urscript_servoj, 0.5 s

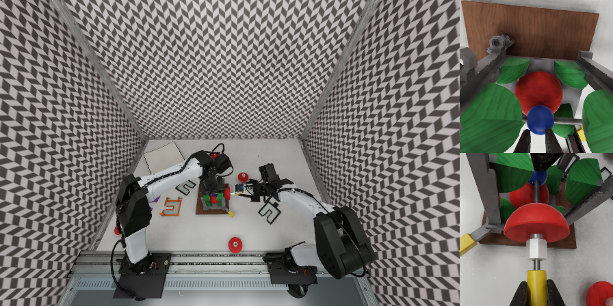R joints 18 84 45 -21 -40 -70, 272 -102 103, 16 73 -66, 97 2 26, 15. L joints -47 113 98 -73 -2 -53, 269 29 121, 4 -2 -100, 11 -99 2, 12. Camera -45 -55 799, 63 1 -77, 0 -100 -1
servoj([0.3137, 1.4689, 0.7785, -0.3705, -0.6924, -1.2155]) # right
rq_move(212) # right
servoj([-0.8127, 1.9786, 1.7060, -1.2667, -0.0379, -0.9275]) # left
rq_move(222) # left

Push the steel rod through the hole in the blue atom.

servoj([0.3901, 1.4890, 0.7912, -0.3069, -0.6461, -1.1116]) # right
rq_move(255) # right
servoj([-0.8088, 1.9818, 1.7291, -1.2803, -0.0322, -0.9297]) # left
